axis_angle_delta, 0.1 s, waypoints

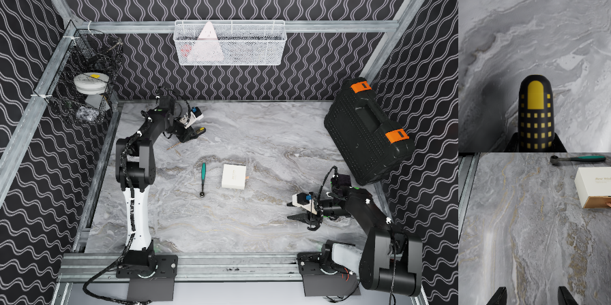R 161 -189 89, 10 84 -53, 99 -13 -1, 42. L 521 173 49, 26 -55 -80, -83 -55 11, 26. Camera -109 36 947, 51 -1 -86, -2 -100 0

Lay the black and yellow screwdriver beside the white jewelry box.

right position: -0.1 0.0 -0.1; rotation: -0.99 -0.10 0.02 0.4; gripper: 4.2
left position: -2.6 -5.2 7.0; rotation: -0.01 -0.28 0.96 10.9; gripper: 0.0
